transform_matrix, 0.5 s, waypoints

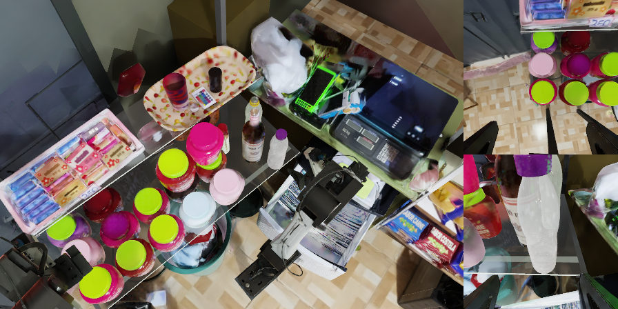R 180 -487 153, 94 6 -32, 6 -100 -2, 84. L 276 236 407, 49 1 -87, 1 -100 -1, 92. Camera -69 16 1231, 35 -29 -89, -64 -77 0
right matrix: 0.325 0.056 0.944 0.180 -0.005 -0.998 0.061 -0.487 0.946 -0.024 -0.324 0.153; gripper: 0.084
left matrix: 0.873 0.008 0.487 0.276 0.005 -1.000 0.008 0.236 0.487 -0.005 -0.873 0.407; gripper: 0.092

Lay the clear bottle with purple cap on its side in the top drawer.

right matrix: 0.209 0.061 0.976 0.196 -0.013 -0.998 0.065 -0.489 0.978 -0.026 -0.207 0.169; gripper: 0.085
left matrix: 0.873 0.008 0.488 0.276 0.005 -1.000 0.008 0.236 0.488 -0.005 -0.873 0.407
